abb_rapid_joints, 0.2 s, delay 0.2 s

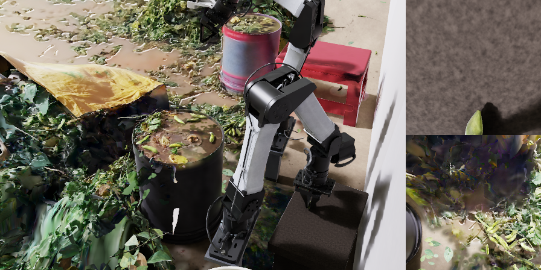R joints -12 76 96 -83 -5 -11, 273 -274 504, 47 0 -88, 0 -100 0, 95. L joints -129 99 46 -38 1 -34, -162 36 178, 0 3 -100, -99 10 0, 8. Camera -196 923 1048, 30 -74 -60, -93 -38 0
T_ROB_R: MoveAbsJ [-12.1,75.9,96.4,-82.9,-5.4,-11.3], vmax, fine, tool0;
T_ROB_R: g_MoveTo 94.6;
T_ROB_L: MoveAbsJ [-129.3,98.9,45.9,-37.9,1.0,-33.7], vmax, fine, tool0;
T_ROB_L: g_MoveTo 8.1;

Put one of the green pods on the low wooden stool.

T_ROB_L: MoveAbsJ [-129.6,99.0,45.6,-37.6,0.1,-34.2], vmax, fine, tool0;
T_ROB_L: g_MoveTo 6.8;
